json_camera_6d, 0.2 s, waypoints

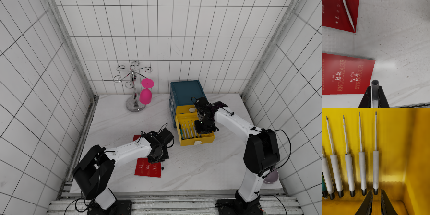R 225 140 909, -2 54 84, 99 -8 7, 15. L -4 270 860, 16 51 84, 97 -22 -5, 9. Camera 906, 1 -64 -77
{"right": {"position": [0.225, 0.140, 0.909], "rotation": [-0.101, -0.840, 0.534, 0.995, -0.076, 0.069], "gripper": 0.015}, "left": {"position": [-0.004, 0.270, 0.860], "rotation": [-0.163, -0.830, 0.533, 0.974, -0.222, -0.049], "gripper": 0.009}}

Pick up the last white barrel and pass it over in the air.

{"right": {"position": [0.222, 0.105, 0.844], "rotation": [-0.111, -0.832, 0.544, 0.994, -0.086, 0.072], "gripper": 0.030}, "left": {"position": [0.014, 0.221, 0.836], "rotation": [-0.419, -0.793, 0.442, 0.835, -0.528, -0.154], "gripper": 0.000}}
